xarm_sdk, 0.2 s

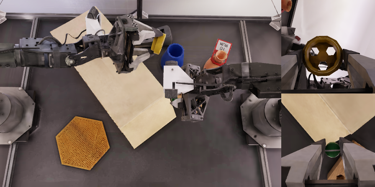R 29 -113 164, 0 43 -90, 100 -2 -1, 18. L 139 -43 292, 31 -92 -23, 31 -14 94, 52. Camera -148 -5 773, 30 0 -95, 1 -100 1
right.set_servo_cartesian([29.3, -112.6, 163.9, -179.5, -25.6, 88.7])
right.set_gripper_position(252)
left.set_servo_cartesian([138.8, -42.8, 292.3, 103.9, 14.1, 21.7])
left.set_gripper_position(726)

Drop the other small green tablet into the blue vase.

right.set_servo_cartesian([107.5, -126.4, 166.4, -179.6, -25.2, 77.3])
right.set_gripper_position(44)
left.set_servo_cartesian([123.0, -27.6, 312.9, 97.5, 30.8, 24.7])
left.set_gripper_position(530)
